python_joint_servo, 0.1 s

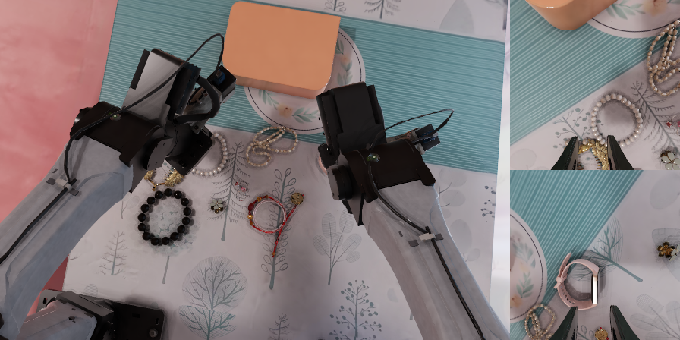R joints 24 94 63 -51 11 78, 301 -124 67, 21 -12 -97, -80 -58 -10, 31. L joints -15 90 56 -39 4 18, 312 126 61, 27 -14 -95, -55 -84 -3, 28. Camera 173 3 751, 14 3 -99, 18 -98 0
right.servo_j([0.412, 1.636, 1.100, -0.887, 0.199, 1.353])
right.gripper.move(0.031)
left.servo_j([-0.263, 1.566, 0.977, -0.687, 0.063, 0.315])
left.gripper.move(0.028)

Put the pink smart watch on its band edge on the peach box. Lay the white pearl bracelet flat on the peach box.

right.servo_j([0.412, 1.731, 1.098, -0.850, 0.195, 1.346])
left.servo_j([-0.264, 1.655, 0.977, -0.657, 0.064, 0.314])
left.gripper.move(0.027)
